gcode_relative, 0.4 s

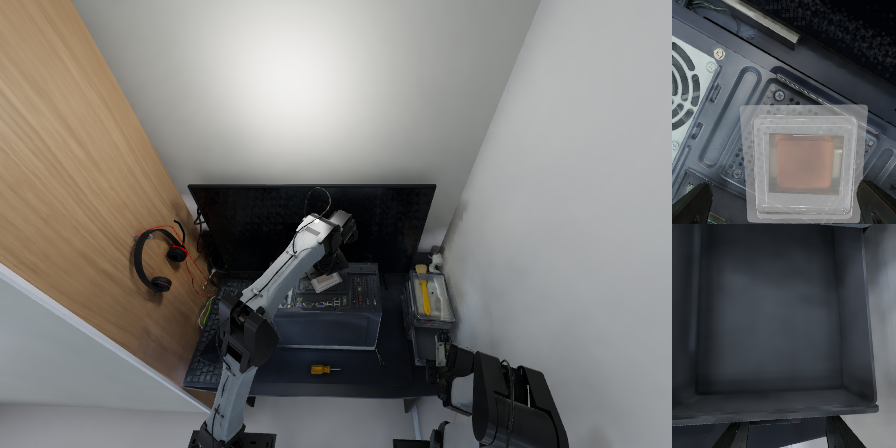R 225 -317 88, 52 -13 -85, -7 -99 11, 49. L 399 52 326, 24 15 -96, 49 -87 -2, 91. Camera -44 -24 984, 70 4 -71, 4 -100 -2

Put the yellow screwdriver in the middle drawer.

T1 G91 G1 X-8.2 Y2.5 Z10.4 A0.3 B1.4 C0.4 S49.6
T2 G91 G1 X-23.1 Y47.3 Z2.6 A0.6 B-0.7 C-4.6 S92.0
